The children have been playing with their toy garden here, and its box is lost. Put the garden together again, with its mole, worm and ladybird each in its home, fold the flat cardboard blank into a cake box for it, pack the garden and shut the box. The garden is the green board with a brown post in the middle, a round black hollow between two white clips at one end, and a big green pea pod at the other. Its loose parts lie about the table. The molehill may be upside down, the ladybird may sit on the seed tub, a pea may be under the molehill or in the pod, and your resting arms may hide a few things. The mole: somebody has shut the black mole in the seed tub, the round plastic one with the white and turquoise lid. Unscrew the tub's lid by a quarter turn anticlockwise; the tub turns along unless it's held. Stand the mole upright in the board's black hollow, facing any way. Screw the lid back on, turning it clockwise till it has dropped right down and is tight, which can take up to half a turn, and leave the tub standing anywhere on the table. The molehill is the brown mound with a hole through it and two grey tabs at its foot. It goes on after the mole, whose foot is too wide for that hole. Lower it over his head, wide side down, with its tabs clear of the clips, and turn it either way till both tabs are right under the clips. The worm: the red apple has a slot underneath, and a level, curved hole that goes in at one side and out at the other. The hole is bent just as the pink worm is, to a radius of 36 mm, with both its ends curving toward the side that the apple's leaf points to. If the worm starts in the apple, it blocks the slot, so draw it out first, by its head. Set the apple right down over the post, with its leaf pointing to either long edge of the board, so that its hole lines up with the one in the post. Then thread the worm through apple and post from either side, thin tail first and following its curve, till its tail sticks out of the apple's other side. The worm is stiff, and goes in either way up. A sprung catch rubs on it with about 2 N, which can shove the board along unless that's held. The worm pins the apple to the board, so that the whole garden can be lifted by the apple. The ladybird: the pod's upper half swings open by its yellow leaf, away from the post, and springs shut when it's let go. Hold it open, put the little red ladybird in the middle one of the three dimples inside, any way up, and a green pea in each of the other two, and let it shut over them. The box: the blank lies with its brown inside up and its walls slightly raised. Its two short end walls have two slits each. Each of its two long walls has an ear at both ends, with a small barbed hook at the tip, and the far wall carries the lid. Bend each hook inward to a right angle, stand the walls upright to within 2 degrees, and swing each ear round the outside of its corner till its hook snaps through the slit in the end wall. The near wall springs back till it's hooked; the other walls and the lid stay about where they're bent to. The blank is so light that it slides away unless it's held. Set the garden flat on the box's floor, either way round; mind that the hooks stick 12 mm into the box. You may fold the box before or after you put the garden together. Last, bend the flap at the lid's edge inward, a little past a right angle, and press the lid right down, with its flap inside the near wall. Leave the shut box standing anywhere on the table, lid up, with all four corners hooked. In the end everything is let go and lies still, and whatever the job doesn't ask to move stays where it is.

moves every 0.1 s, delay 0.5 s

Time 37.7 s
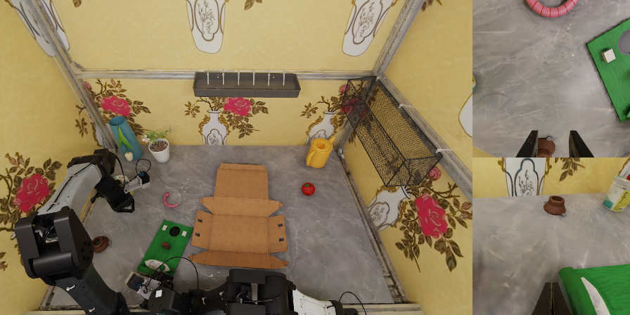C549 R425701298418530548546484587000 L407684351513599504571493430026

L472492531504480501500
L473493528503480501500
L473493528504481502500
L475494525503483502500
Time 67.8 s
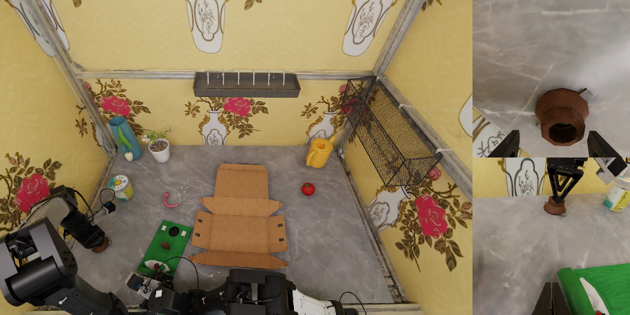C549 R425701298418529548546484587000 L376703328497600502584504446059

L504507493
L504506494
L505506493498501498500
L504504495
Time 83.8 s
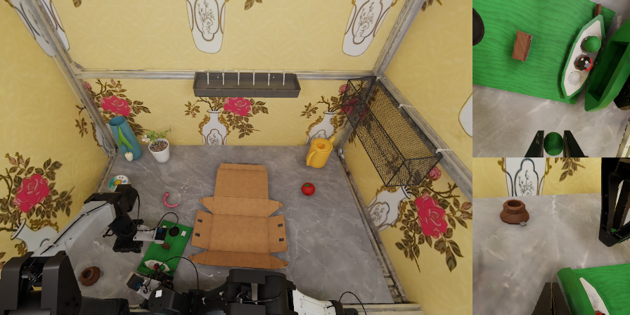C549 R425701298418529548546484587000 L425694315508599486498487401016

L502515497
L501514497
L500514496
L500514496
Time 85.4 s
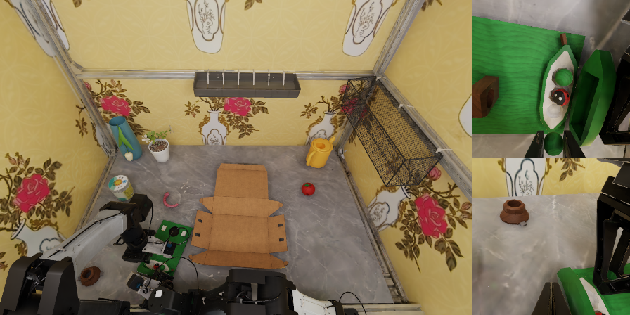C549 R425701298418529548546484587000 L430700310508598483488484402016

hold
hold
hold
L500502501501500500500
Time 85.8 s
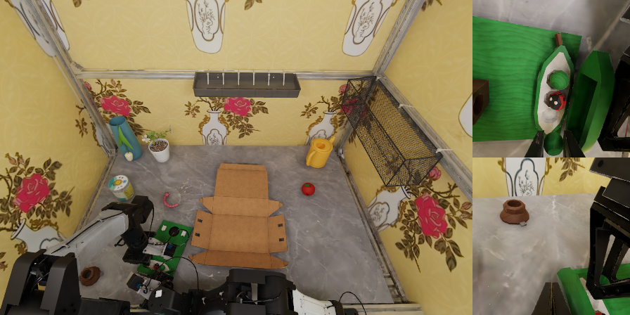C549 R425701298418529548546484587000 L430702309508598480488481403016

L501504502
L501507502
L502508501
L502509501
L501509501501500500500
L501508501
L500506501
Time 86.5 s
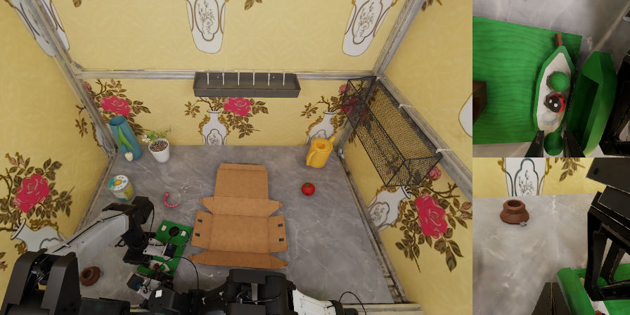C549 R425701298418529549546484587000 L430703309508598480487481403016

L500504501
L500502501500500500500
hold
hold
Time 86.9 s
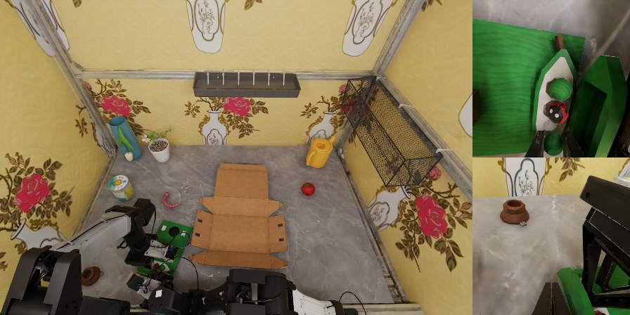C549 R425701298418529549546484587000 L430706308507598480487481403016

L500501501500500500514
L500501501500500500507
L500502502
L500502501
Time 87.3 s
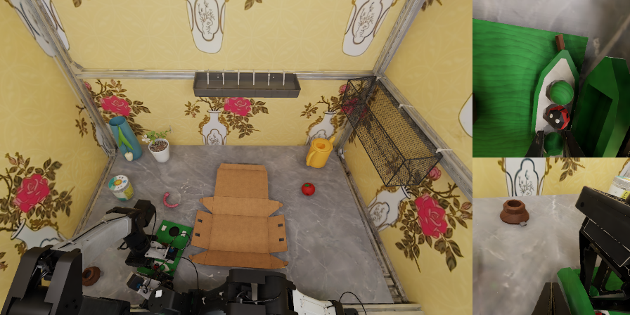C549 R425701298418529549546484587000 L430707308507598480486481403016

hold
hold
hold
L499496497498500500500
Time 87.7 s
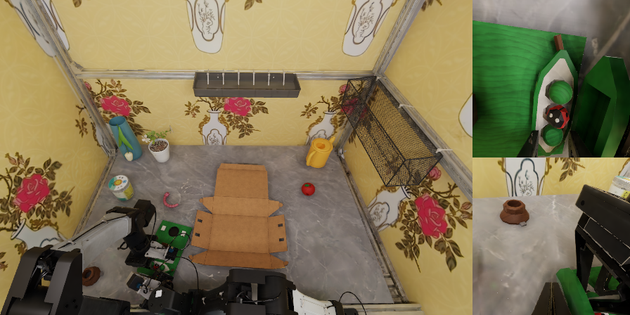C549 R425701298418529549546484587000 L430707308508598480486482403023

L498490494496500501500
L497481497497500501500
L497472499497500501500
L491467510500500500500
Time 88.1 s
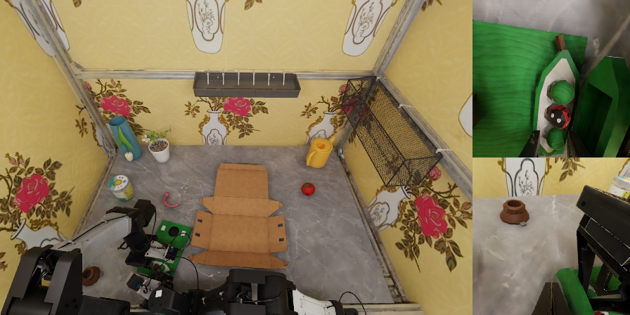C549 R425701298418529549546484587000 L430707308508598480486482403023

L484466517501501500500
L481472515
L483479510
L486484503498503501500
L488486501498502501500
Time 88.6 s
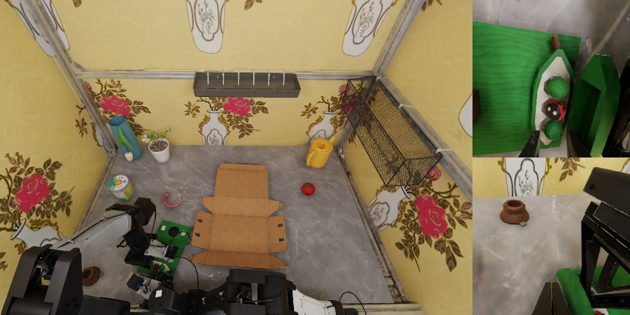C549 R425701298418529549546484587000 L430702310507597479486480403023

L488486502
L489487503
L490487504
L491488503500501502500
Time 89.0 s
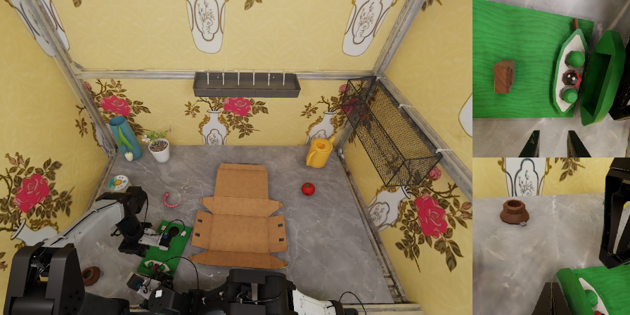C549 R425701298418529549546484587000 L426697315509598480487481403023

L492489503
L493490501
L494491500
L494491499
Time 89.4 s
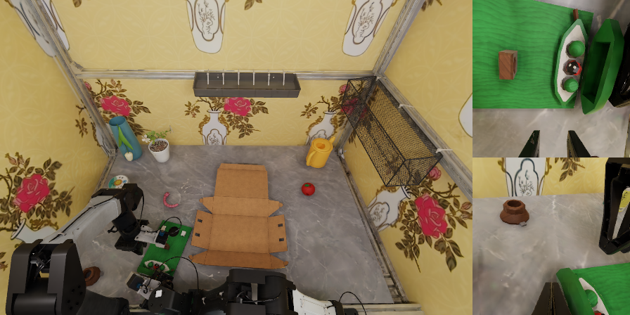C549 R425701298418529549546484587000 L424695317509597480486481403023

L494491499
L494491499
L495491499
L496493499
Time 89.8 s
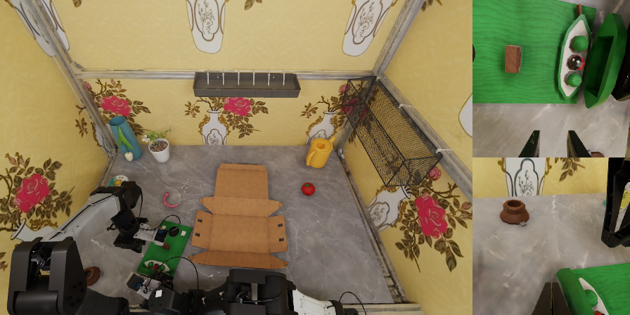C549 R425701298418529549546484587000 L423695318509598480486481403023

L498495498
L498497498
L499498500
hold
L500498501
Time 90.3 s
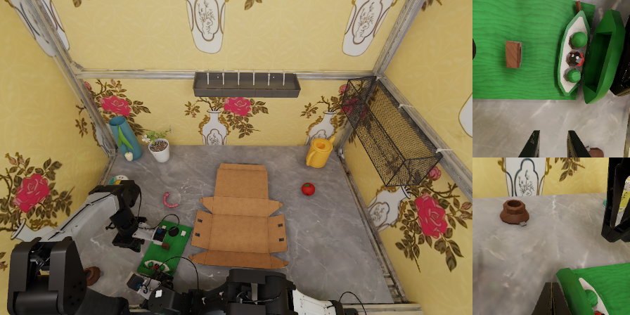C549 R425701298418529549546484587000 L422693318508598480486481403023

L501498501
L501499501
hold
hold
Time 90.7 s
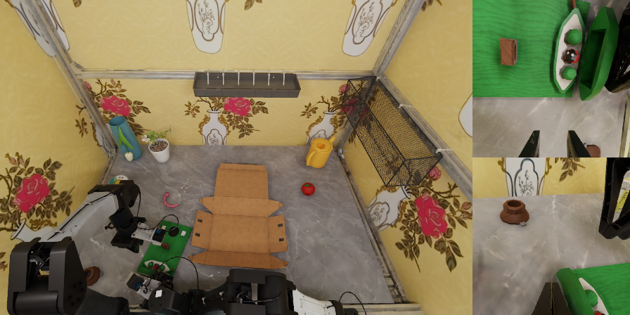C549 R425701298418529549546484587000 L422693317507597478486480403023

hold
L499502508505494498504
L498503515509489496500
L495503520512483494508
L494505521514480492506
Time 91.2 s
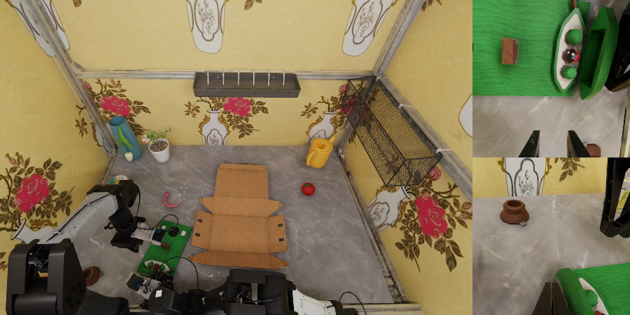C549 R425701298418529549546484587000 L422693317507598479486481403023

R499497497499494501500 L493507521514478491509
R498494494497489502500 L493507522514477490506
R501492500495490502500 L494506525515477489509
R506488508494492502500 L494505526516478489506
R507486515493495502500 L493504527516478488509
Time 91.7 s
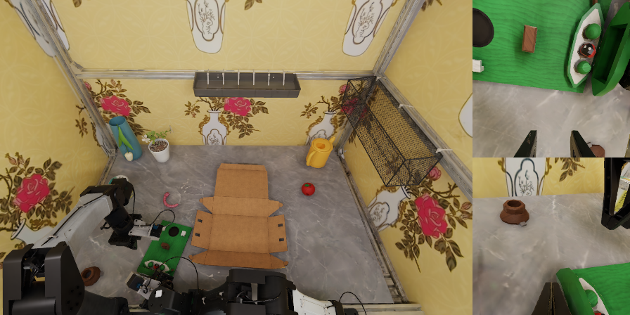C549 R425701298418529549546484587000 L418692322511599490498490400031

R507485519493497503500 L492503528517478487506
R506486521492498504500 L491503529518478487509
R506488520492499504500 L491502530518479486506
R506492518493499504500 L491500531519480486510
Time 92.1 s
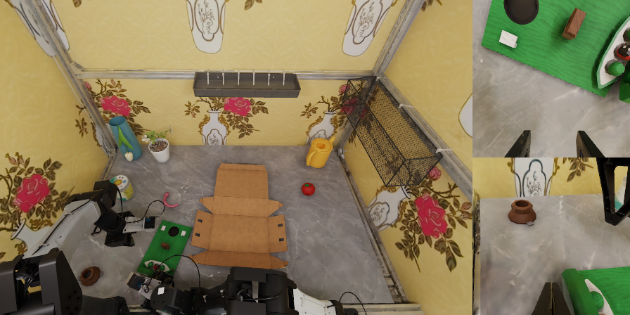C549 R425701298414530541539487591000 L414694326518598506520503402042

R506494517493499504500 L489499533520480486507
R506495516495499503500 L489498533521481485510
R507495517497500502500 L488496534521481485507
R506494516 L486494535522482484510
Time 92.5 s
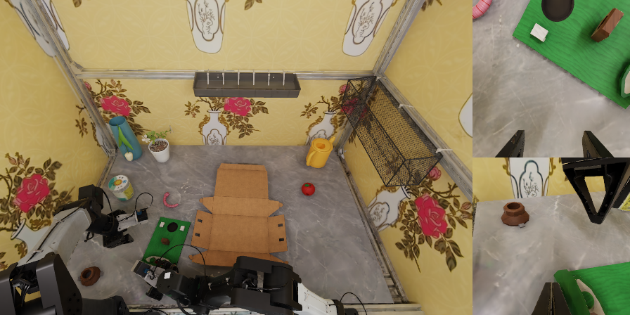C549 R427699305413532538538493592000 L410695331524594524542512410053

R506494513498501502500 L485494536523483484507
R505491509499501501500 L484494536523484484511
R505489505499501500500 L484495536523485483508
R505482504 L483494536524486483511
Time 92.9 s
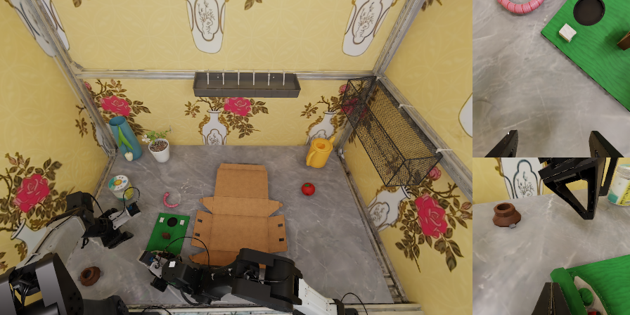C549 R428700310412532536537498593000 L405696337527586543562519423065

R505476504 L482491536525487483508
R503471504 L481489536526489484506
R501470503500501504500 L480486536527490484500
R508472500496503499514 L479487535527491483500
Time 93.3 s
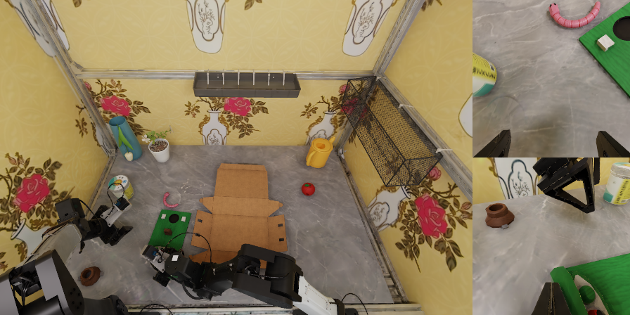C549 R429700312413533536537499593000 L399696345527574562577522440078

R516473498493506495513 L478489534527492483500
R524464495492508494526 L481489531525494485500
R528458493492510495516 L483488527523496487500
R529461492492510495509 L486485523522498490500
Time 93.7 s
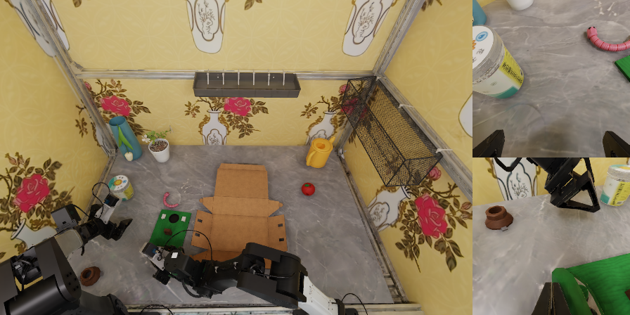C549 R430696313413534536538499592000 L393697353527557578588518457087

R531466489493509495518 L486486521521499492500
R534471488493509494518 L485486522520500493500
R538473488493510494510 L484486522519501494500
R529480492494508495500 L489485516516501497500
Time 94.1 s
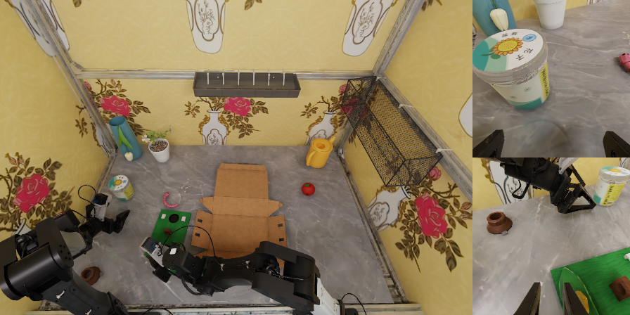C549 R435686313417540539543502590028 L386701361526538589595507469087

R534487493494510493519 L495487508512501499500
R540495494494511490519 L500490503508502500500
R542496493494511490510 L501495501506502501500
R544488492495511493519 L501498501505502501500
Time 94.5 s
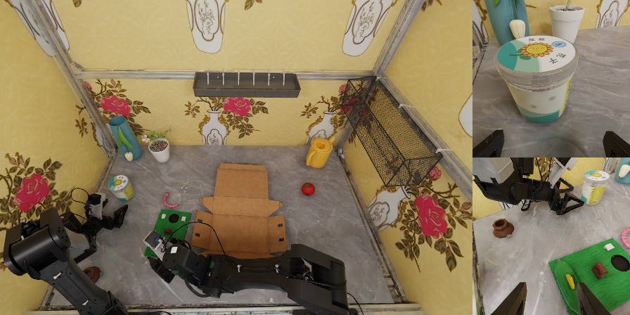C549 R443675310422546543550505586045 L382702367526524594596500473087

R546483492496511495519 L501499500504501501500
R548481491497511495510 L501498500504501501500
R540483493498509496500 L501497500504501502500
R541486493498509496506 L501497499504501502500
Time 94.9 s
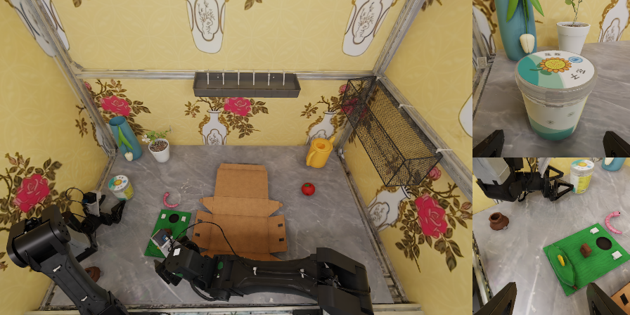C549 R453672308430554546557505582064 L380700370526517595596500473087

R544491494498509496506 L501498499504501502500
R550491492498510495500 L501498499504501502500
R542490494499508497500 L501497499503501501500
R542492495500509497500 L500497499
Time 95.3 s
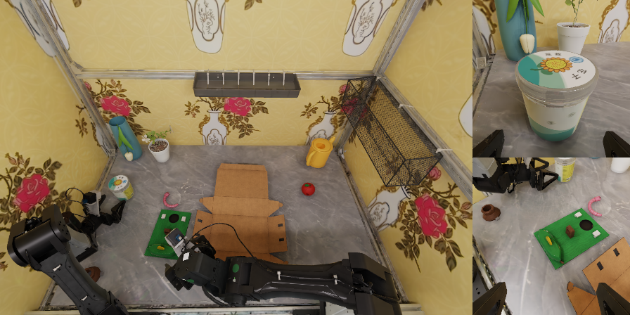C549 R464665305435558549564506577082 L380700370527517595596499473087

R546497496500509496500 L500497500
R550499496500509495500
R542497497500508497500
R538498498501508498500
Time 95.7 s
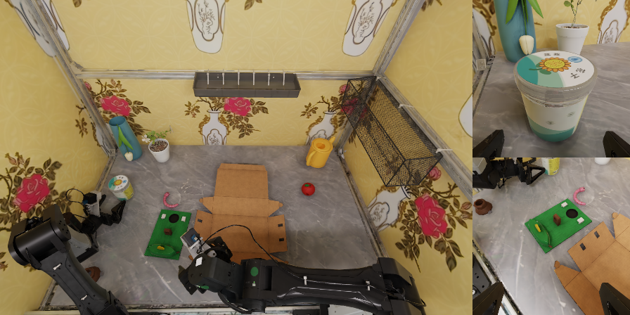C549 R476662303441561552569505572088 L380701370527515595596500472087

R534503499501507497500
R532506499501507497500
R528503500501506498500
R523501500501505499500
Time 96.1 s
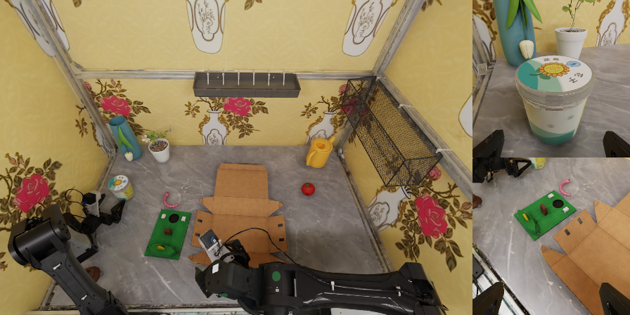C549 R488660301446563555573503568088 L380699370527513595596502472087

R520500501502505499500
R517500501502504499500
R516501501502504499500
R515500501501504499500
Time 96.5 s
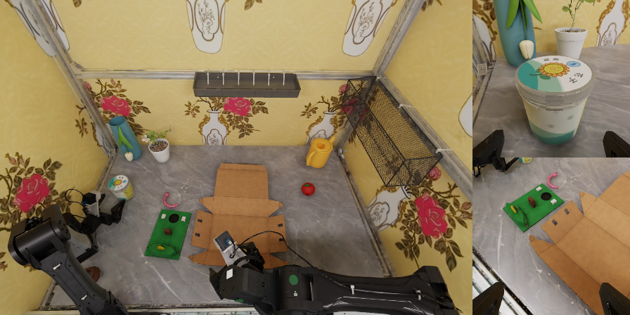C549 R497661300450565557576502565088 L380699370527513595596502472087

R514500501501504500500
R512499500501503500500
R511499500
R508498500
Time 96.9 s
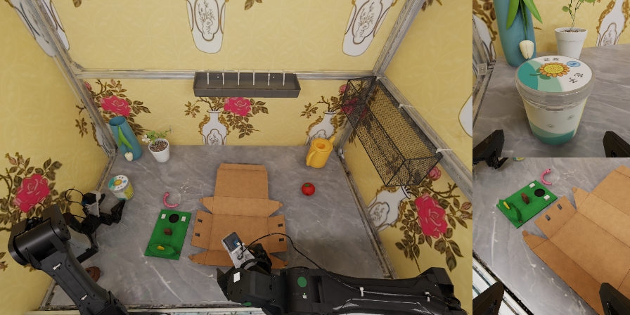C549 R501662300452565559578501563088 L380699370527513595596502472087

R507498501
R506499501
R505498501
R505498501
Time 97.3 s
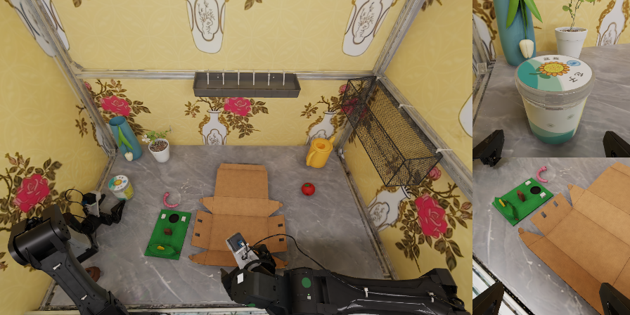C549 R503662300453566559579501562088 L380700370527514595596501472087

R505498501
R503499501
R502500501
hold
